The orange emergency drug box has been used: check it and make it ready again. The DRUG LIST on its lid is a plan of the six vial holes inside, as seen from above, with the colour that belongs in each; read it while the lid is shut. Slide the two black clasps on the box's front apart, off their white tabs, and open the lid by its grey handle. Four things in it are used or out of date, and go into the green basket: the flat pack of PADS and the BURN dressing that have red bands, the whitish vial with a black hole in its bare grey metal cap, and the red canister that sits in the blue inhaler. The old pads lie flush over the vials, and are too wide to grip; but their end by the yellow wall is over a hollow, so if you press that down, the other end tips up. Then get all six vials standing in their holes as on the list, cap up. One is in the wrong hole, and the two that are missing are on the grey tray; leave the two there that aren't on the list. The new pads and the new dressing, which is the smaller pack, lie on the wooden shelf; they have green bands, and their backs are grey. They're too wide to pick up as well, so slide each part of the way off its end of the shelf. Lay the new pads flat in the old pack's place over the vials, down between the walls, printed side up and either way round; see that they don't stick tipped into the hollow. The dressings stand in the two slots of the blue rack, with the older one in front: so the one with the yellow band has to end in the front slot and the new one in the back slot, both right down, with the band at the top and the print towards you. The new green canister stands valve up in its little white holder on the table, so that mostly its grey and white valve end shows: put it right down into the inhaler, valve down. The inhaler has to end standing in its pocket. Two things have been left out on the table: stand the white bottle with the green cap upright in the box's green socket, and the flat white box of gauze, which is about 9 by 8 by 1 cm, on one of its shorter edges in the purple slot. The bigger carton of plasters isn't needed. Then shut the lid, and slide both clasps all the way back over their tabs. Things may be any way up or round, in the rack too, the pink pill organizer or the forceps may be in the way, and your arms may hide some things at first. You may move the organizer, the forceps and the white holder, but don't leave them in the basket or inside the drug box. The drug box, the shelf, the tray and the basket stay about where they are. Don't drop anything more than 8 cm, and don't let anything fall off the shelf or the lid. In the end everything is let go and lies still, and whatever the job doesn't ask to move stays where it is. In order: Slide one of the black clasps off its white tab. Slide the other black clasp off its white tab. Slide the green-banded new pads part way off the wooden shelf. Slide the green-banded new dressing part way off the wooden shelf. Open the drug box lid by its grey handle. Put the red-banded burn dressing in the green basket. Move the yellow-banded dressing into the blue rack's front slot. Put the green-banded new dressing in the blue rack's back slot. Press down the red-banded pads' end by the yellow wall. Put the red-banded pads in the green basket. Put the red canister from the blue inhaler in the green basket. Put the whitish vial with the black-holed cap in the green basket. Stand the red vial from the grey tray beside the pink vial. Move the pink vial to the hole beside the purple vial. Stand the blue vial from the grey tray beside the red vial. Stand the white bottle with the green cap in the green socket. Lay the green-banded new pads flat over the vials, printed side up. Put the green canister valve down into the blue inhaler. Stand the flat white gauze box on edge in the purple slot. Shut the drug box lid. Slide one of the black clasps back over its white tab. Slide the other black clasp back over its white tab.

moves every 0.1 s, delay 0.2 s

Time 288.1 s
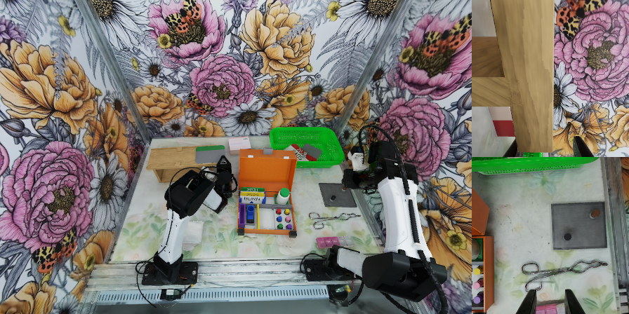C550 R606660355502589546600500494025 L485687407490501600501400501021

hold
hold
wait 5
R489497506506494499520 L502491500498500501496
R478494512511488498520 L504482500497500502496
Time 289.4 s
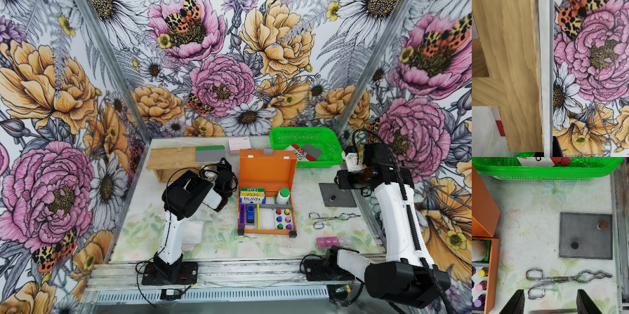C550 R598659358498583555600498507045 L485685407490505599504400506004

R463486522519479498500 L512464490488509498496
R463486522519479498500 L513472485483512498496
R463484522520478498500 L515475482479515497496
R463483522520478498500 L516476480477516497496
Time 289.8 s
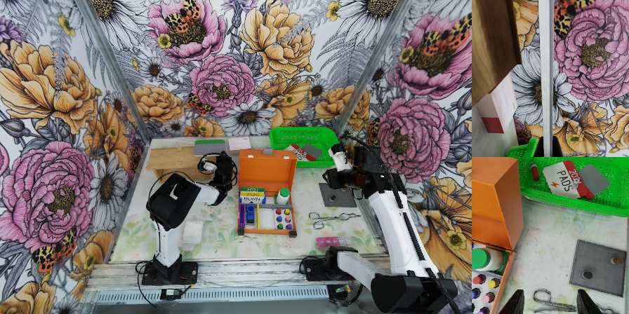C550 R588657363487574566596494527045 L486673406494512599504401512004

R463482522520478498500 L518478479475516497496
R462481521520478498500 L518481477474517497496
R461480521520477499500 L517482476473516497496
R461481520520477499500 L516481474473516497496
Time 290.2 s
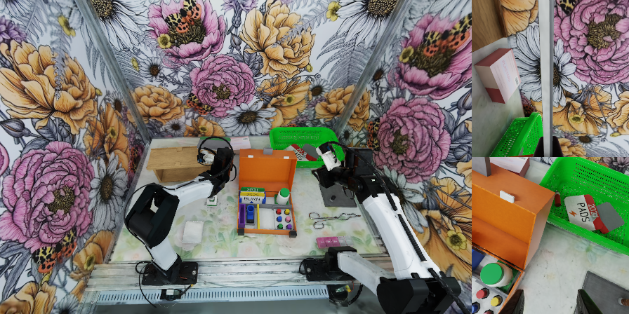C550 R577655368474564573589486544045 L492663403509530595504405530004

R461483521520477499500 L516479472473515497496
R460485520520477498500 L516477469474515497496
R460485519520477498500 L516477466474515497496
R460483519520477498500 L516481465473515498496
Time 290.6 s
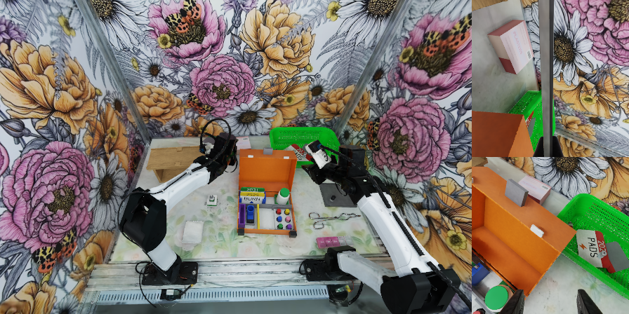C550 R567652374459552575578477559045 L498653399524549584507413549004

R460483518520477498500 L517487463471515499496
R459484517520477498500 L517492460470515500496
R458485515520476498500 L516493455471514500496
R458486513520476498500 L516490451472514499496
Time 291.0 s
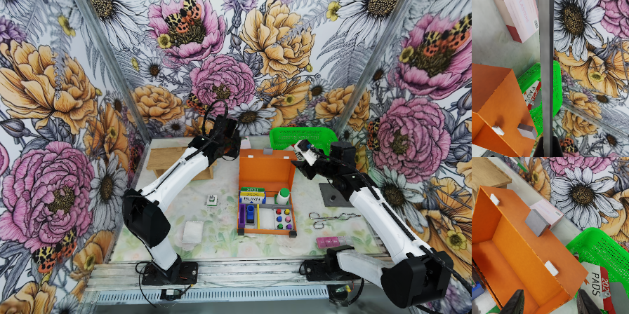C550 R556650379445542572564465569045 L505642393537562569513423563004

R458487512520477498500 L511492463481510499496
R458487510520477499500 L506496476488505499496
R457486509520477499500 L503504482492502500496
R457485509520477499500 L503504487494501500496
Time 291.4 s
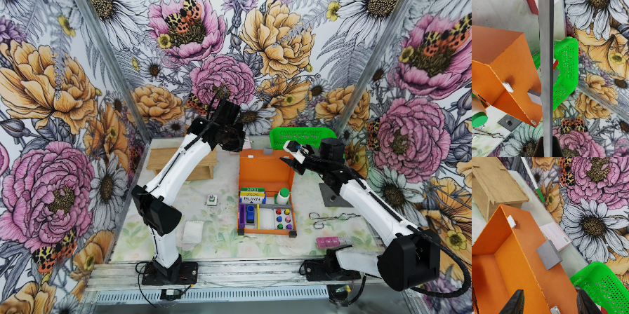C550 R545650383432534564547454575045 L508637387544571555518433572004

R468483506516483500500 L504501489496501499496
R471481505516485501500 L503498490497501498496
R473482504515486501500 L504497491498501498496
R472485505513486500500 L503497491
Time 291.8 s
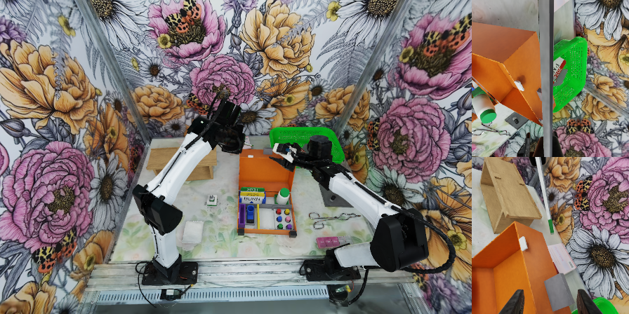C550 R536650386422529556534444576045 L508639386543574552519436574004

R477489503510489500500 L503496492
R481490502508493501500 L501496494
R483491502506495501500 L500495496
R484492504504496501500 L499495498
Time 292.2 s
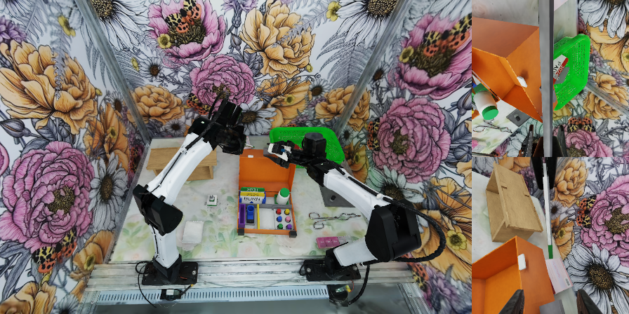C550 R530649387417525550526438574045 L509639384544574550519438576004

R485494505503497501500 L499494499
R487494506503498501500 L499495499
R487495505503499501500 L499495499
R487495506503499501500 L499496499
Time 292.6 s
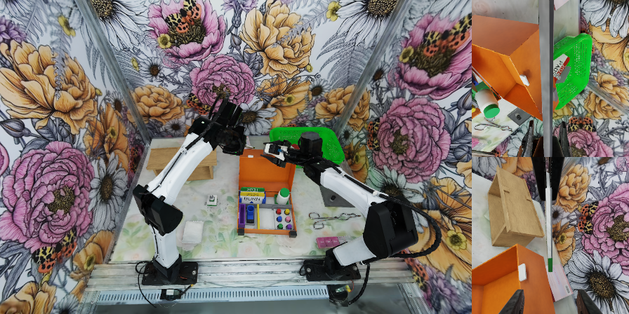C550 R526649388416525548524438574045 L509639384544575550519438576004

R490494506 L499496499
R493493506 L499497499
R495492505
R496492504
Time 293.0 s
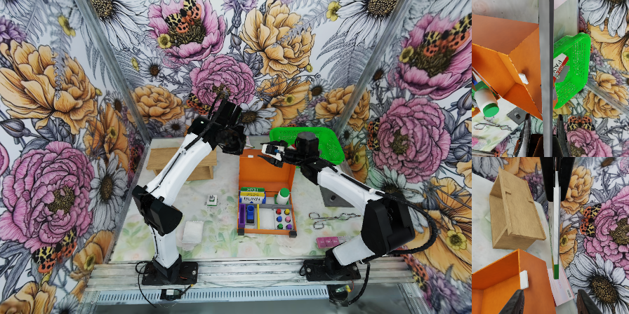C550 R524650388416525548524437574045 L509638384544574551519437575004

R496493504
R496494503 L501502501
R497497501 L501502501
L501502501
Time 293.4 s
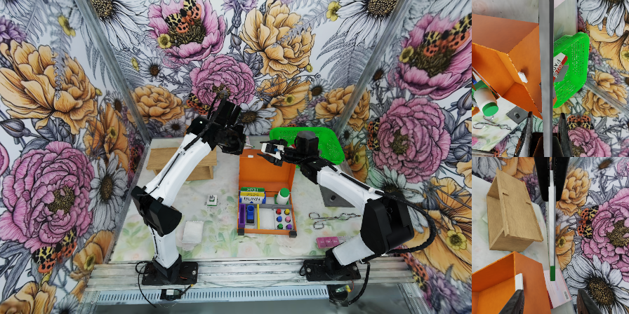C550 R524648389415523548524436573045 L509637384545574551519437575004

L501502501
L501502501
L501502501
L501502501
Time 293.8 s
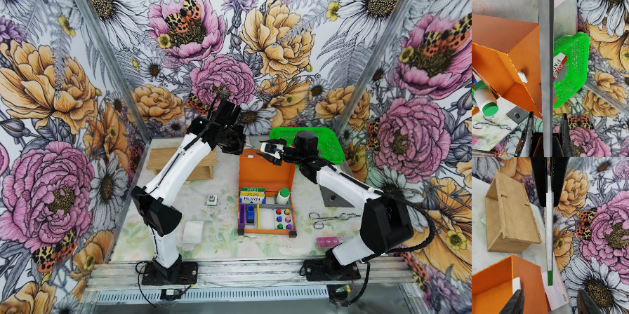C550 R523648389415522548524436573045 L509637384545573551518437575004

hold
L500502501
hold
hold
L500502501
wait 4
R498500501
R495500503500499500500
R493500503
R492500503501498500500
R492500503
R492498503
R492498503501498500500
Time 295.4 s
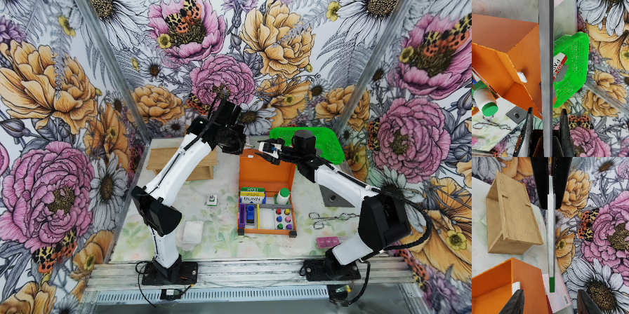C550 R521649390415523547523436573045 L509637384545573551518437575004

R492499503
R493499504
R492501503500498499500
R492501503
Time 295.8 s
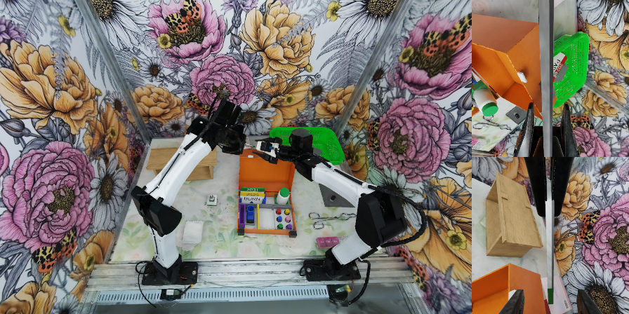C550 R519649391414523546522436573045 L509637384545573551519437575004

R493501503
R493503502500498499500
R492504503
R493503503
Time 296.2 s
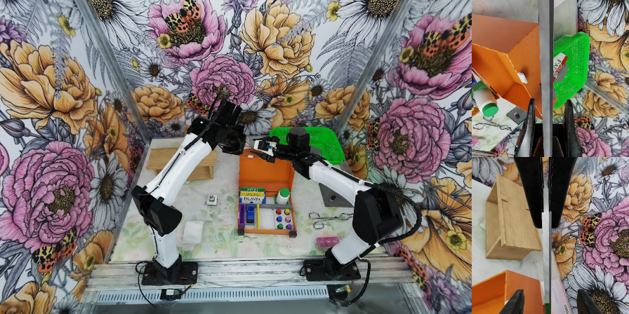C550 R516649393414523545521436574045 L509638384545574551519437575004

R492503503500498499500
R492503503
R493503503
R495503501
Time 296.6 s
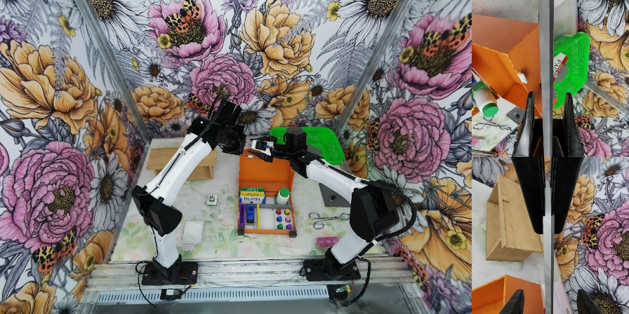C550 R514649394413523544520436574045 L509638384545574551519437575004

R498501501
R499500501
hold
hold
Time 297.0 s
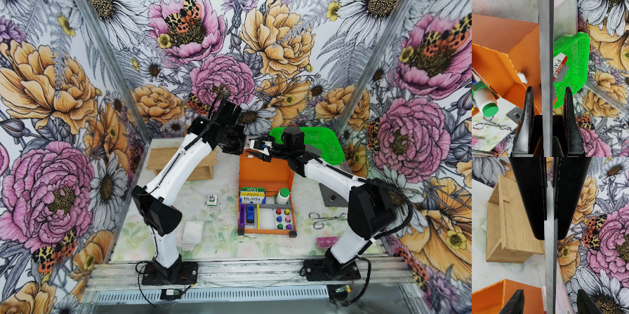C550 R513650394413523543520436575045 L509638384545574551519437575004

hold
hold
hold
hold
R500500499500499500460
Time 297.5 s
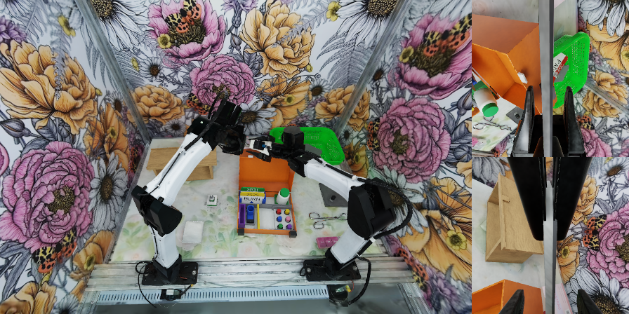C550 R513650394413524543519436574045 L509638384545574551519437575004

R500500499500499500460
R500500499500499500474
R500500500500499500495
hold
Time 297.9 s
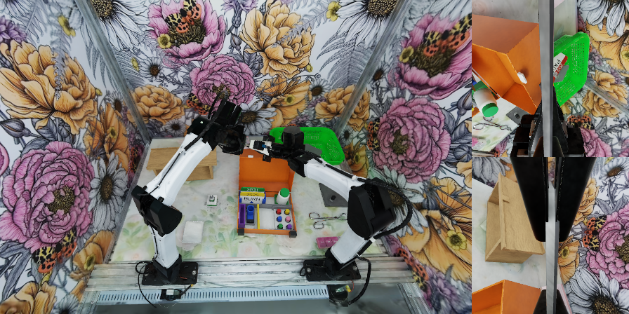C550 R513650394413524543519436574005 L509638384545574551519437575004

hold
hold
hold
hold
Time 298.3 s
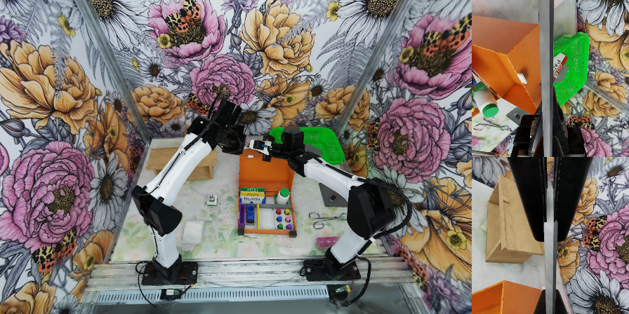C550 R512650394413524543519436575004 L509638384544574551519437575004

hold
hold
L500500499500500499540
L500500499500500499540
L500500500500500500529
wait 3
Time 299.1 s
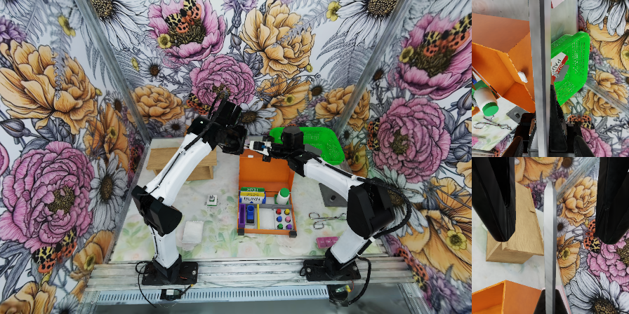C550 R512650394412524542517435574005 L509638384545574550519437575044

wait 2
L499501499
L499502498499500501500
L493494491
L486485484498500501500
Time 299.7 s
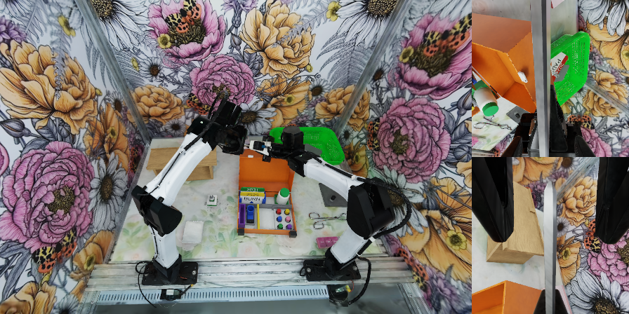C550 R512650394412524542518436574005 L509638384545574550519437575044

R501503498498500499496 L483478479499500501500
R501507496496500498496 L483470475501501500500
R512503492489500497496 L491487470501506503500
R523496489484500495496 L499506465499511506500
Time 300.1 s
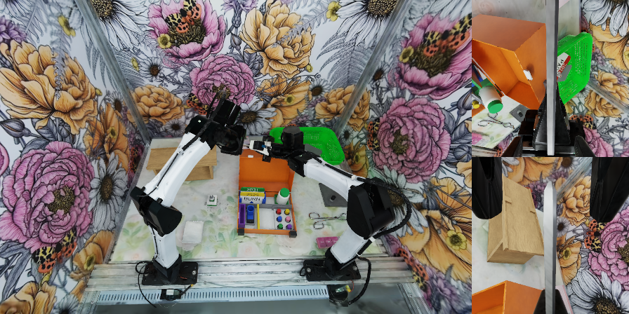C550 R512651394412525541518437575005 L507635380544575549519438576044

R525491488485500496496 L503516470498511507500
R528482486486500497496 L508526471497513508500
R526481481487499497496 L510529473497513508500
R526481480486499497496 L510530471497513508500
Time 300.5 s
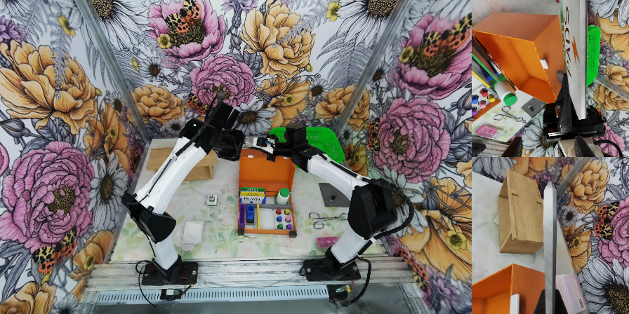C550 R519650393414534539517447583005 L507638372544578544529441576044

R526483479486499498496 L512527471499514507500
R526484477486499498496 L512525471499514507500
R525485476486498498496 L511526471499514507500
R523485474486498498496 L511526472499513507500
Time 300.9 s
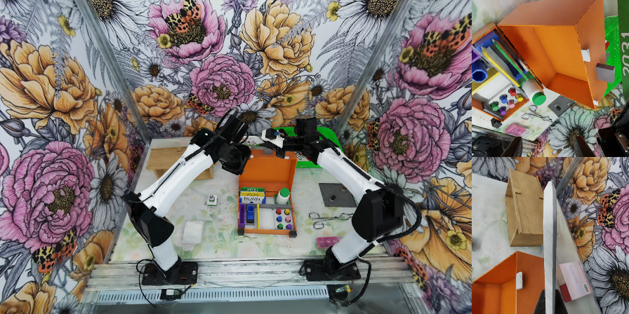C550 R527644391416540537518458589005 L511650363541585533544450575044

R522486472486499499496 L510528471498513507500
R522488471486499499496 L510528472498513507500
R521488470486499499496 L510528472499513507500
R520487470486499500496 L510529472498513507500
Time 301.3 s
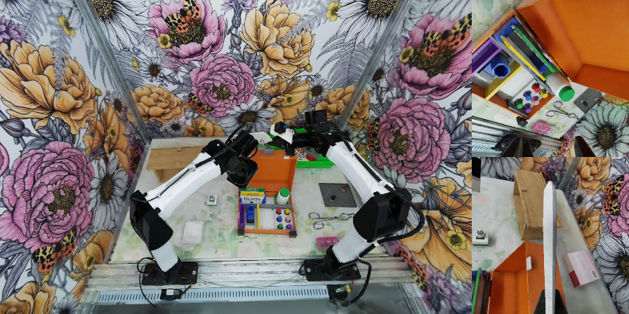C550 R534640388418546533520469593005 L515661354538590523557458570044

R519488469486499500496 L510531472498513508500
R518491468486499501496 L509532473498513508500
R517491468486499501496 L509535473497513509500
R516491467486499501496 L508539473496513510500
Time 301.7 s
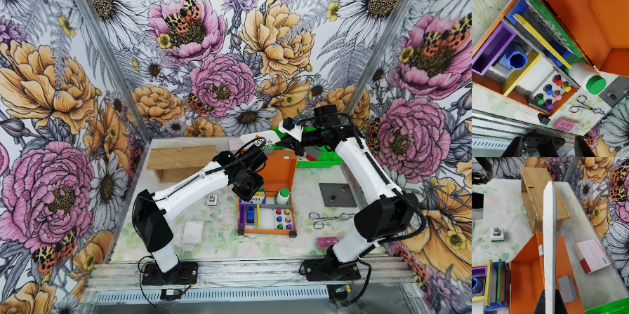C550 R540636383419551529522481595005 L520670344535593515569464563044

R511492472490499501496 L505531482497509509500
R512493469488499502496 L500520491498505506500
R515494465485500503496 L497510497499502504500
R518490461483501503496 L495506498500502503500
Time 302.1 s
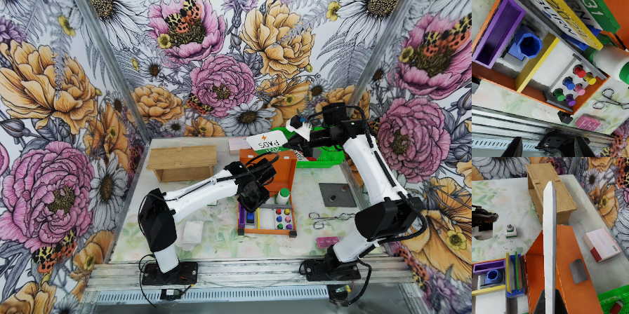C550 R545635378420555525525491596005 L523678338530595508577471557044

R518489458483502504496 L495507498500502504500
R519490459485503505496 L494507498499501504500
R521491460488505507496 L495506499499501503500
R525497463491507508496 L495505499499501503500
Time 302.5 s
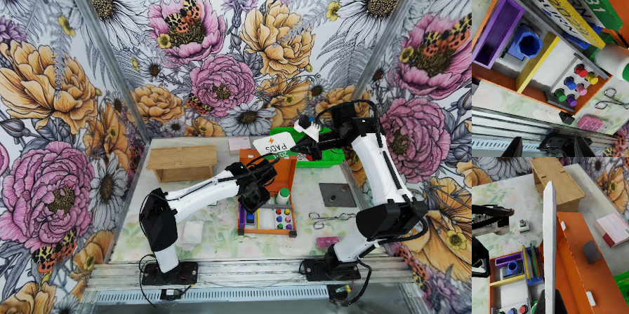C550 R552633371421557522530506595005 L523678338530595508577471556044

R527506464492509508496 L495505499499500503500
R524519465489509508496 L497503499
R519527467488508508496 L498502499
R509521474491504507496
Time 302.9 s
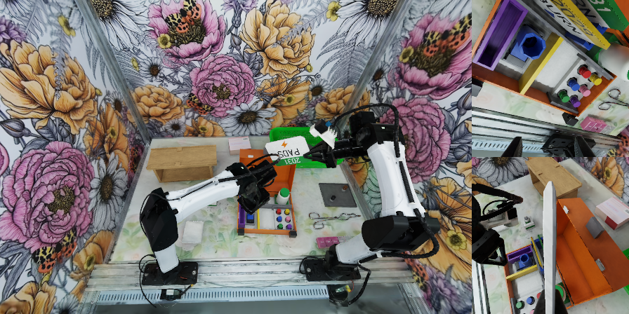C550 R563634363422556528543514589005 L522679337528596507578473556044

R505523475490503507496
R505525475490504507496
R503521478491503506496
R503523478490504507496
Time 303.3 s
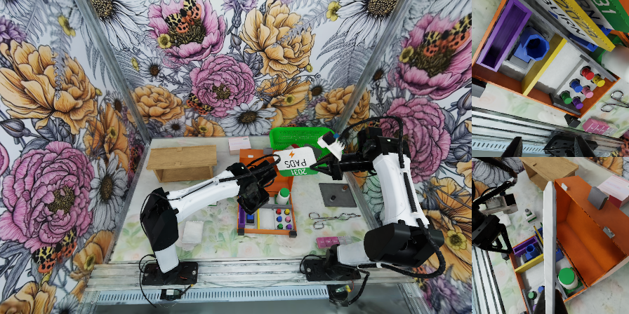C550 R568643357422556528549526583005 L522680337527596507579474556044

R502526477489504507496
R501523479490503507496
R500523479489504507496
R499525478488504508496
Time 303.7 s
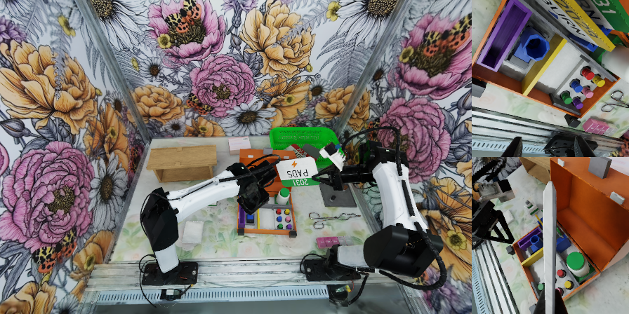C550 R570653352422557527553536576005 L522680337527596507579474556044

R499531474485505510496
R498531475484506511496
R496527476484505511496
R494524476484505511496
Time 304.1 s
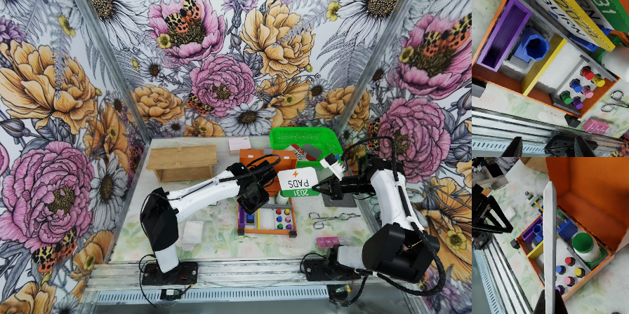C550 R572663347421557524556549567005 L522680337527596507579474556044

R493521478483505512496
R492521478482506513496
R491519480482506513496
R491518481481506514496
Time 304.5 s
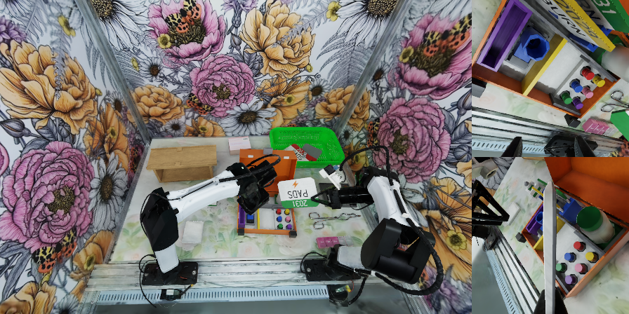C550 R572671341419555519556562555005 L522680337527596507578474556044

R491516483480506514496
R490514483480506514496
R490512483480506514496
R490510484480506515496
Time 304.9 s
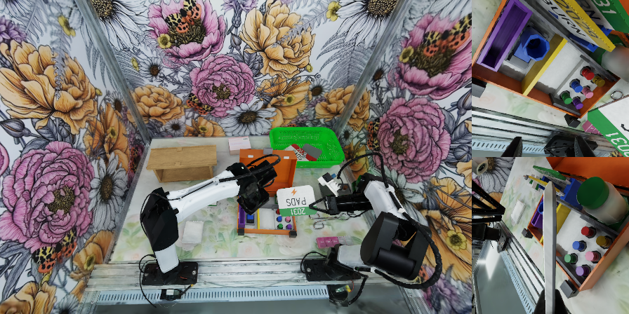C550 R571678337416552514553575541005 L522680337527596507578474556044

R490509485479506515496
R489508486479506515496
R489505486479506514496
R490504488479506514496
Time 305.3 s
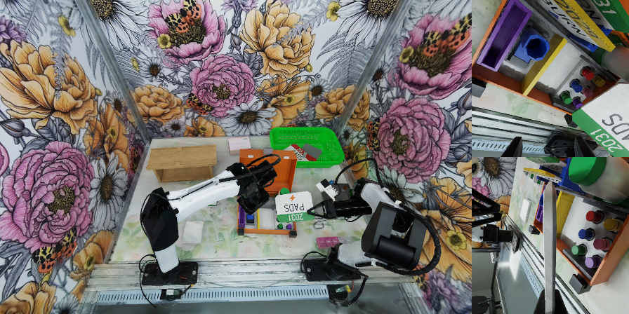C550 R570683334412546509547585525005 L522680337527596507578474556044

R491504490479506514496
R491505491479507515496
R492507495480508514496
R492509498480508514496
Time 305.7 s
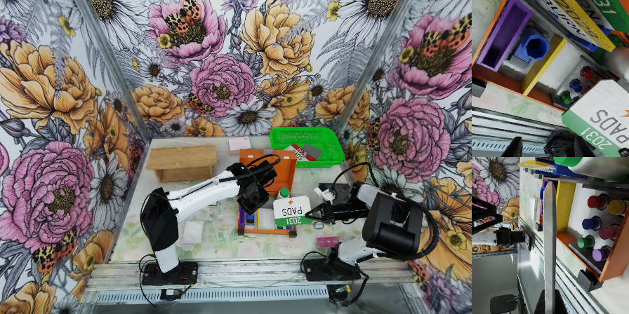C550 R568687332408540505540591508005 L522680337527596507578474556044

R486509500485507511496
R481508499489505509496
R479504497492503507496
R481502497493503507496
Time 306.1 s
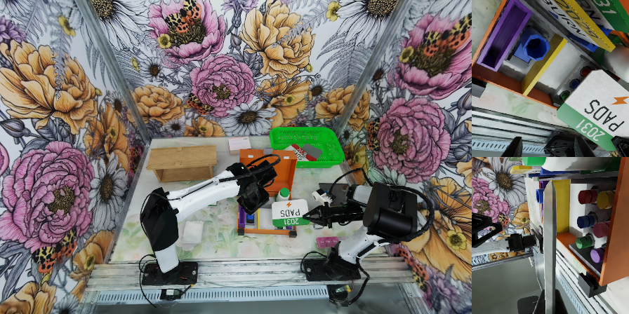C550 R566692333406534505534594494005 L522680337527596507578474556044

R484500497494503506496
R485499495494503506496
R486498494495503505496
R487498493495502505496
